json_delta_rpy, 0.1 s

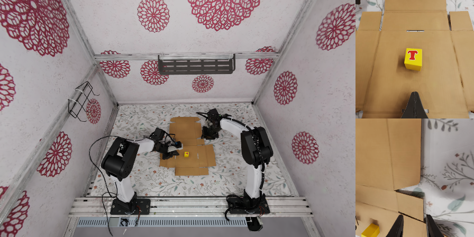R 392 -123 46, 11 33 -94, 0 -94 -33, 31. L 284 61 29, 0 -74 -68, -100 1 -1, 0. Camera -126 41 891, 63 1 -78, -1 -100 -2

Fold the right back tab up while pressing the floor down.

{"right": {"position": {"x": -0.3, "y": 0.2, "z": -3.1}, "grip": 0.35}, "left": {"position": {"x": 0.1, "y": -0.1, "z": -1.8}}}
